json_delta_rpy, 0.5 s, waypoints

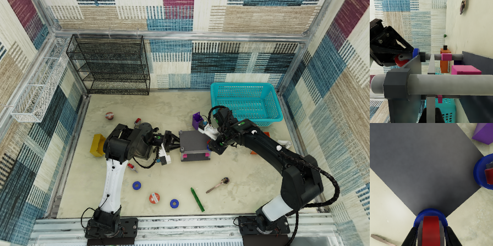R 300 -113 134, 24 29 -92, 77 -64 0, 31. L 342 16 81, -18 -98 0, 1 -1 -100, 6. Camera -168 33 982, 57 -3 -82, -2 -100 1

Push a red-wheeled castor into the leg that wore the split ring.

{"right": {"position": {"x": -21.8, "y": 1.5, "z": 68.3}, "rotation": {"roll": 0.9, "pitch": -0.6, "yaw": 1.6}, "grip": 0.60}, "left": {"position": {"x": 0.1, "y": 0.1, "z": 0.0}, "grip": 0.00}}
